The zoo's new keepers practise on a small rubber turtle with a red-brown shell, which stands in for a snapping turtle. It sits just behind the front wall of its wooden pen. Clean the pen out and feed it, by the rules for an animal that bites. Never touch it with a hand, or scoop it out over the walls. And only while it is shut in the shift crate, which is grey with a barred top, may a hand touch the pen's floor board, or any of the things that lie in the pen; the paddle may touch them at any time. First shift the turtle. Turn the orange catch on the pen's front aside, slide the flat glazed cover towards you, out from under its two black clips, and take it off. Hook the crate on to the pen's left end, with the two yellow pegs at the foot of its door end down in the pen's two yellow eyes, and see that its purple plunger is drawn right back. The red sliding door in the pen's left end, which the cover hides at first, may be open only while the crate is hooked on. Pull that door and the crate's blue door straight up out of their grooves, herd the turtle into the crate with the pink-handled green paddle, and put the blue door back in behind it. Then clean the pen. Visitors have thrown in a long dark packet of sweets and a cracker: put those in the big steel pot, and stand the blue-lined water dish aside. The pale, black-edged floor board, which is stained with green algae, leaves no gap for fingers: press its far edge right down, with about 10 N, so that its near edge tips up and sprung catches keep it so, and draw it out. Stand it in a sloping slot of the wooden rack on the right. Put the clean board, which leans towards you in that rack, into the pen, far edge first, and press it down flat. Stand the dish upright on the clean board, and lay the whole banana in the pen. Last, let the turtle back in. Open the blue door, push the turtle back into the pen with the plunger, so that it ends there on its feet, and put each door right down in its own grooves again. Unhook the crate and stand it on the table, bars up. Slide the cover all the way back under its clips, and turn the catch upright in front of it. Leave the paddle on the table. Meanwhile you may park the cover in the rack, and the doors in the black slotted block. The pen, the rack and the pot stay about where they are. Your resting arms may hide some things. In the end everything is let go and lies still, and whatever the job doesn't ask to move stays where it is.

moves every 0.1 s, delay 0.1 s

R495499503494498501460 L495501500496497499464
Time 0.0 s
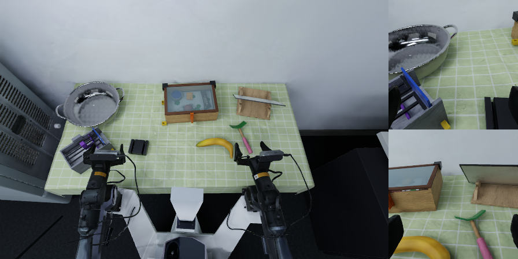C563 R563690331488522597599509510101 L419693330495532595599512502100

R490497506488495501460 L490502499492493497464
R482494511483492502460 L484503498486489495478
R476492515480491503460 L481503498483486494500
R471492521478491505460 L480504498482485493500
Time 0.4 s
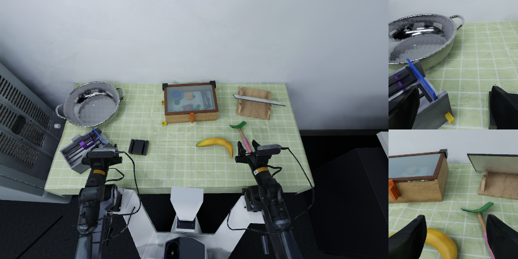C563 R558690333481538590598512515038 L415694329487544589599509510065

R467492524477491505463 L479504498482485493500
R477494517485494504479 L486503498488489495500
R476496518487494503500 L488503498489490495500
R472498520486493503500 L487503498489490494500
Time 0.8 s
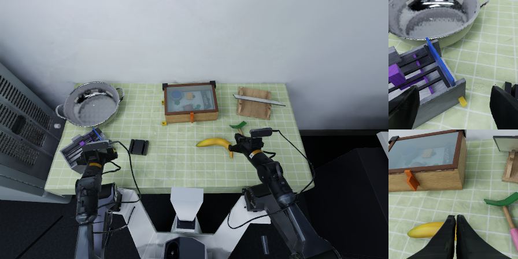C563 R549688340472555579596521519000 L410696329479558579597505522065

R471498523486493503500 L487502499488490494500
R468498524487493503500 L487502499489490494500
R466501525487494503500 L488502499490491493500
R464502526487494504500 L489503499490491493500
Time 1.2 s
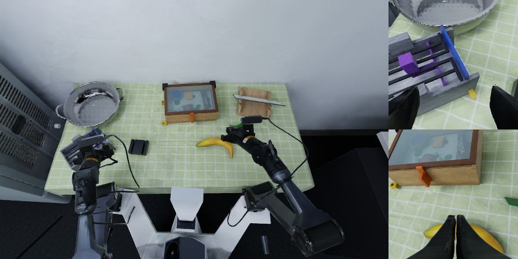C563 R539688348465566566593527523000 L405696328473568568594504533065

R473501520490496503500 L493502500492493494500
R473503519490496504500 L493502500492493494500
R470504521491496504500 L491502499491492494500
R465506524490495504500 L488502499490491494500
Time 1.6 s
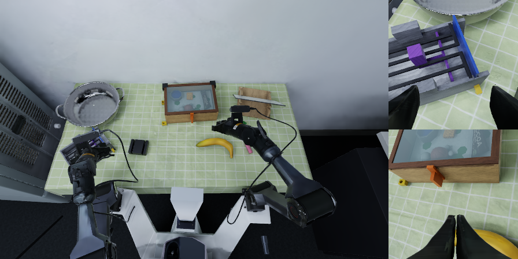C563 R530690355460573555591534522000 L403697328473576559592501540065

R472505519492496503500 L490502499492492495500
R471507518492496503500 L490502499492492495500
R469509519492495503500 L489502498491491494500
R464512522491495504500 L487502498490490493500
